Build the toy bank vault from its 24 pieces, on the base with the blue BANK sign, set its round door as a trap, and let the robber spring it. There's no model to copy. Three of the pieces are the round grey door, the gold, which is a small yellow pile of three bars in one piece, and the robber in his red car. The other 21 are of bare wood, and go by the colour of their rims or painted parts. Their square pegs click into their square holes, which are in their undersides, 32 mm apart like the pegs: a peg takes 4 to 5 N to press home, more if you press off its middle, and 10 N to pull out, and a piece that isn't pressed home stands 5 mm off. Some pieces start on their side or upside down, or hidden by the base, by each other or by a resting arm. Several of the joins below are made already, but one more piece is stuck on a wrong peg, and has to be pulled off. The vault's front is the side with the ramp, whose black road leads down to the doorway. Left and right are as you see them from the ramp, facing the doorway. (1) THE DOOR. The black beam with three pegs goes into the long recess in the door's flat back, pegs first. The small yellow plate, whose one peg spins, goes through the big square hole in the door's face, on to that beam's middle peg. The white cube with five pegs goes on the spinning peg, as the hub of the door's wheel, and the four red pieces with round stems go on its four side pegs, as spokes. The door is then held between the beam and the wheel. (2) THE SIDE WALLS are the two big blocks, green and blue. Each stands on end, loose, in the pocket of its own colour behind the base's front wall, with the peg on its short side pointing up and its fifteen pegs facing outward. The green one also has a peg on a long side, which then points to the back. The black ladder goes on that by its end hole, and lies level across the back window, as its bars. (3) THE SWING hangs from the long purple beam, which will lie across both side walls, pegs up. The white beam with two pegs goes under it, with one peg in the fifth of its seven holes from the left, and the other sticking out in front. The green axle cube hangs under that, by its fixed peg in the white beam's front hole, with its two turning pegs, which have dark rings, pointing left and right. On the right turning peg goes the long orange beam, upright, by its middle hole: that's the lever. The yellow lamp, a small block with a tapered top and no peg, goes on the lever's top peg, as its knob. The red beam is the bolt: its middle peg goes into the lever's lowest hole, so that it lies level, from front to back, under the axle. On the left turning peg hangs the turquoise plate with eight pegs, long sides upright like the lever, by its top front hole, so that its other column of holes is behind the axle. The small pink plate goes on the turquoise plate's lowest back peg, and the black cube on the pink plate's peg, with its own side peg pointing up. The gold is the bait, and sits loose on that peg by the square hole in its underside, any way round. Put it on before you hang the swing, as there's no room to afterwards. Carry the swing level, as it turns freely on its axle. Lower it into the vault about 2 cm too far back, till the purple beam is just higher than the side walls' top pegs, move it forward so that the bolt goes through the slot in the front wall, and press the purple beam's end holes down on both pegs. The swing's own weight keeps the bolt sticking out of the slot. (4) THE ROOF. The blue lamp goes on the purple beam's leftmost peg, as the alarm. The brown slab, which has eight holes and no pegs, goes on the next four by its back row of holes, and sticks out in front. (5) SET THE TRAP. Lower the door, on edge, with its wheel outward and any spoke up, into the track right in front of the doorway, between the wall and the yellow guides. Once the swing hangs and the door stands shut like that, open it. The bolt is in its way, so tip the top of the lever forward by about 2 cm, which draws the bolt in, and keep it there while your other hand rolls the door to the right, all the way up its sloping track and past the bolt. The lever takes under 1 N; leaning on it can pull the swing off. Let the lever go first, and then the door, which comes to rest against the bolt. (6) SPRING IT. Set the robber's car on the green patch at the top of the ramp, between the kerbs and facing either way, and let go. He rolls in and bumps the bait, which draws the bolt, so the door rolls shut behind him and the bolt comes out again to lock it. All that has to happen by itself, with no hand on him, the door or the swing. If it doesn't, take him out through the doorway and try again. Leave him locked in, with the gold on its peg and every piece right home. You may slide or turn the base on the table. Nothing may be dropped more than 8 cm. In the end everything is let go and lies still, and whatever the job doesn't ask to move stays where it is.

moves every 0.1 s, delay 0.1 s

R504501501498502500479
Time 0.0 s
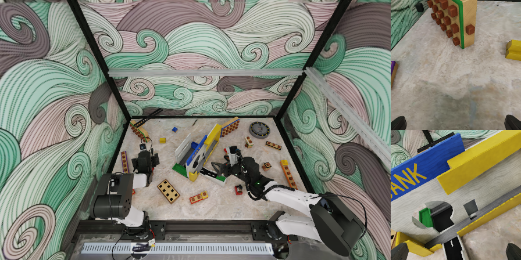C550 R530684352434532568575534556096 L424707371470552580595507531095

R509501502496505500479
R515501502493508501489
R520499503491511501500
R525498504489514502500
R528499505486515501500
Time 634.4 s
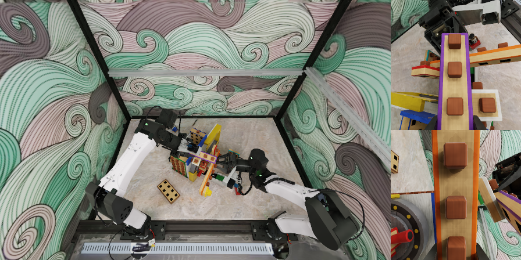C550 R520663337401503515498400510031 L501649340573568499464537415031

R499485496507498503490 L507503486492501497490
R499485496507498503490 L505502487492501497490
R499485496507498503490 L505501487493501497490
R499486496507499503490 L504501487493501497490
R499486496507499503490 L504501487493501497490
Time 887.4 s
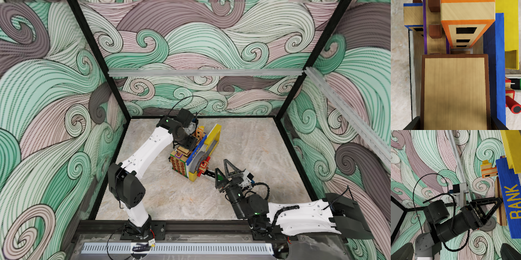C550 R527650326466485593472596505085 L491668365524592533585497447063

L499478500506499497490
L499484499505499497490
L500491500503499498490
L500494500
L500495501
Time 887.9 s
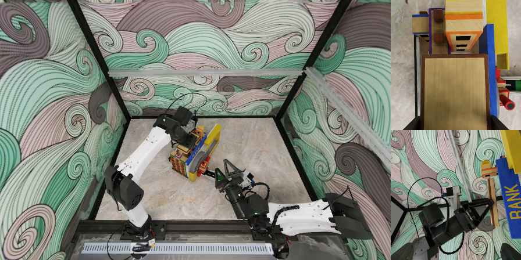C550 R527650326466485593472596505085 L491663365526590536585497447063

L500495501
L500495501
L500495501
L500495501
L500495500
L500495501
L500497501
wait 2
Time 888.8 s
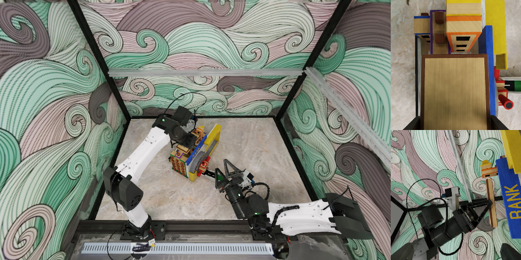C550 R527650326466485593472596505085 L491662365526589537585497447063

hold
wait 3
L501503502
L501506502
L501508503
L501509503
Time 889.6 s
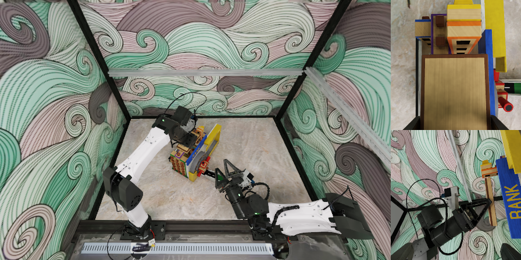C550 R527650326466485593472596505085 L491662366527588538585497447063

L501510504
L501511505
L501511505
L501511506
L501513506
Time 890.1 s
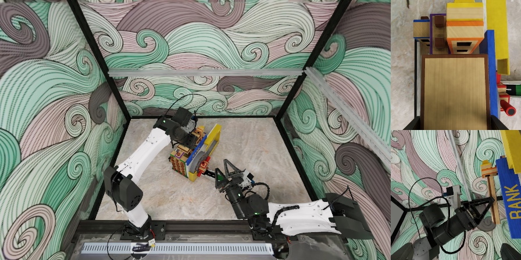C550 R527650326466485593472596505085 L492664367527588539585497447063

L500514506
L500515506
L501515507
L501514506
L501513505
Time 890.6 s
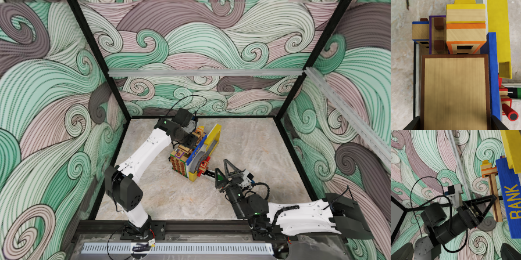C550 R527650326466485593472596505085 L492665368528587540585497447063

L500513504497500502490
L500513503497500502490
L500513503497500502490
L500513503497500502490
L499514503497500502490
L499514503497500502490
L500513503497500502490
L500511503497500502490
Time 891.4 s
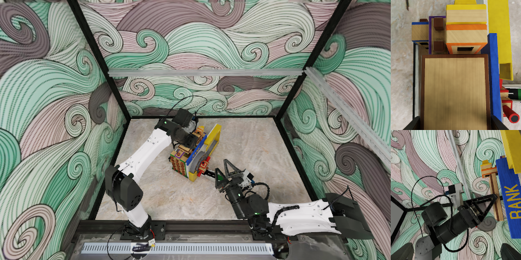C550 R527650326466485593472596505085 L493666368528588540585497447063

L500510503498500502490
L500509502
L500508502
L499508503
L499508503
L499508502
L499508502
L499508502
L499508503
L499508503
L499508502
L499507502
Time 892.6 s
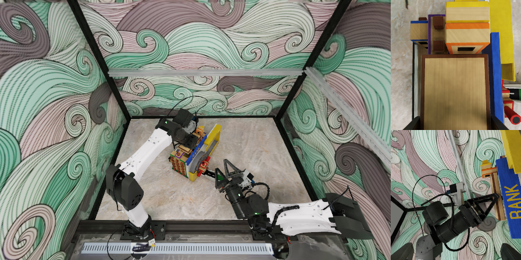C550 R527650326466485593472596505085 L493667368527588539585497447063

L499507502
L499507502
L499506502
L499507501
L500507501
L499507501
L499506502
L499506502
L499506501
L499506501
L499506501
L500506501
L499506501
L499506501
L499506501
L500506501
L500506501
L499506501
L499506501
L499505501
L500505501
L500505501
L500505501
L499505501
L499505501
L499504501
L499504501
L500504501
L500503501
L498505501
L497506501
